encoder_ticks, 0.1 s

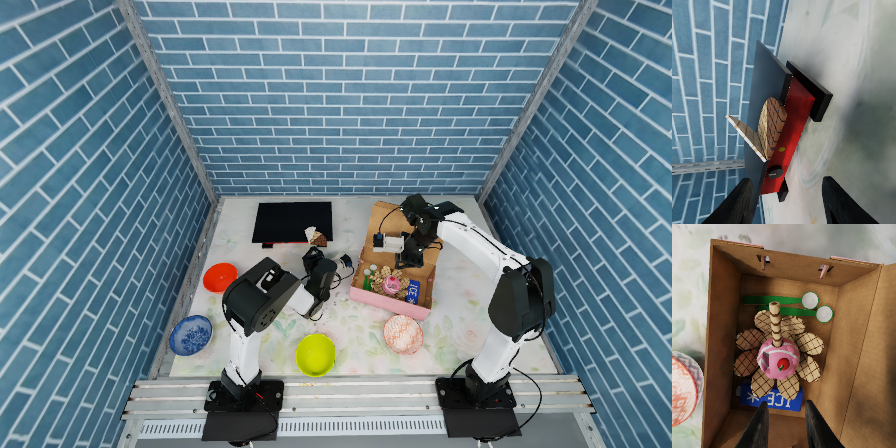R joints 23 102 89 -68 -14 -58, 324 -128 153, 4 28 -96, 99 -15 0, 27. L joints -37 113 39 50 -42 60, 409 131 74, 95 12 -30, -26 -26 -93, 51. Camera -135 77 889, 64 -2 -77, -1 -100 1
2305,3213,3065,1275,1890,1392,27,1625,3335,2494,2615,1566,2732,51

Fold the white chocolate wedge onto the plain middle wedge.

2305,3213,3065,1275,1890,1392,27,1623,3328,2496,2647,1576,2736,51
